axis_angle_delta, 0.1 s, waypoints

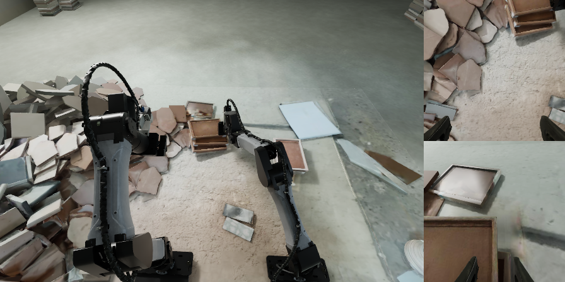R 642 28 64, 82 29 -50, 26 -96 -13, 38. L 276 268 318, 46 -3 -89, -1 -100 3, 93. Camera -101 43 824, 64 4 -77, 4 -100 -2

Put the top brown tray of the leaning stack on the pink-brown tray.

right position: 0.1 0.4 -2.6; rotation: -0.07 1.00 0.02 0.9; gripper: 3.9
left position: 0.0 0.0 0.0
